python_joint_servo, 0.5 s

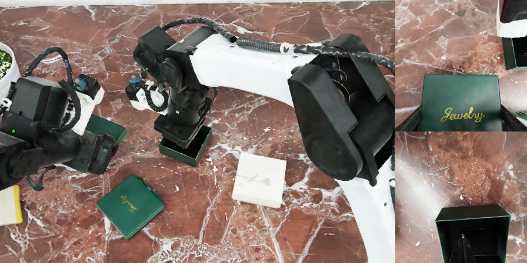R joints 44 126 99 -54 -2 -15, 319 17 44, 6 12 -99, 86 -51 -1, 3. L joints -22 74 31 -8 1 2, 294 175 78, 57 -27 -77, -43 -90 0, 84. Camera -119 -12 727, 55 0 -83, -1 -100 0
right.servo_j([0.773, 2.206, 1.720, -0.945, -0.039, -0.259])
right.gripper.move(0.003)
left.servo_j([-0.391, 1.291, 0.548, -0.139, 0.018, 0.034])
left.gripper.move(0.084)

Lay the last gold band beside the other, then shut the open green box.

right.servo_j([0.771, 2.171, 1.772, -0.981, -0.043, -0.261])
right.gripper.move(0.000)
left.gripper.move(0.082)
